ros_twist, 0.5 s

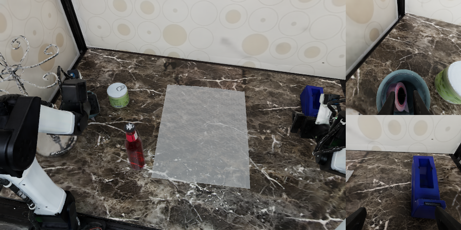R 462 -347 89, 92 9 -38, 8 -100 -3, 95. L 394 405 81, 76 36 -55, 42 -91 -1, 27. Camera -117 0 754, 60 11 -80, 19 -98 1

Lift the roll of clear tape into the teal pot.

right_twist: {linear: {x: -0.082, y: 0.121, z: 0.016}, angular: {x: -0.01, y: 0.06, z: 0.22}}
right_gripper: {position: 0.095}
left_twist: {linear: {x: -0.001, y: -0.001, z: 0.059}, angular: {x: 0.05, y: -0.07, z: 0.00}}
left_gripper: {position: 0.026}
